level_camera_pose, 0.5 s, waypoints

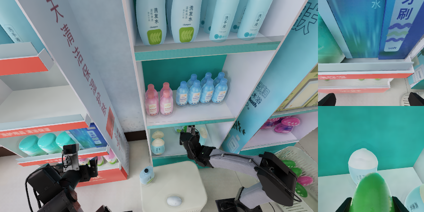R 143 715 460, 1 36 93, 100 2 -2, 50. L -329 576 235, -9 55 83, 99 1 11, 92. Camera 884, -2 73 68, 100 3 0
R536679365501536593600502498050 L418644309491555583599501511092

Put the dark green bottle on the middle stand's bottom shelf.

R540686369508537593600499491010
